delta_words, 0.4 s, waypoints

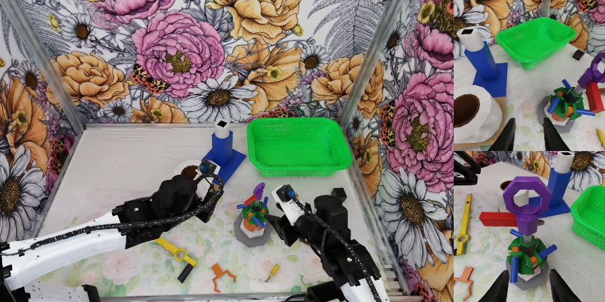R 130 673 357, -57 48 66, 75 -3 66, 44. L -30 636 402, 56 47 68, 78 -2 -63, 30. Camera 876, 0 76 65, 100 0 0

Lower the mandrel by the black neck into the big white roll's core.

R left 5 down 10 near 1 tipnear 2 ccw 1 close 1 L left 6 down 7 away 6 ccw 1 tipleft 1 open 1
